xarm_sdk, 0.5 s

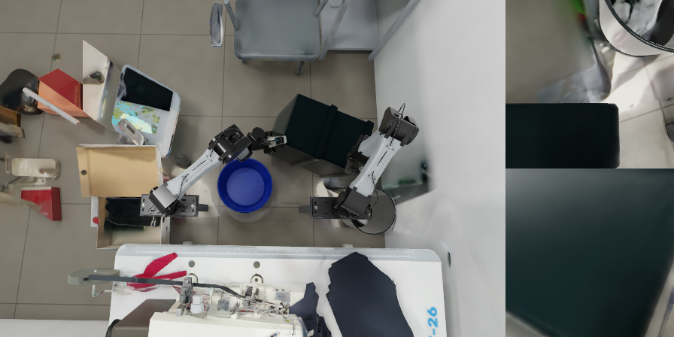R -326 127 453, -26 86 -43, 96 18 -21, 52. L -197 485 434, 11 33 -94, 95 -31 0, 0. Camera 18 -6 1705, -16 0 -99, -2 100 0
right.set_servo_cartesian([-325.9, 127.3, 452.9, -153.7, -61.1, 77.0])
right.set_gripper_position(475)
left.set_servo_cartesian([-196.9, 484.7, 433.6, 179.8, -20.6, 71.8])
left.set_gripper_position(0)

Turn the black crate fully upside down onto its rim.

right.set_servo_cartesian([-316.3, 131.7, 451.3, -155.7, -60.0, 79.6])
right.set_gripper_position(471)
left.set_servo_cartesian([-196.5, 490.1, 426.1, 180.3, -20.3, 72.2])
left.set_gripper_position(4)
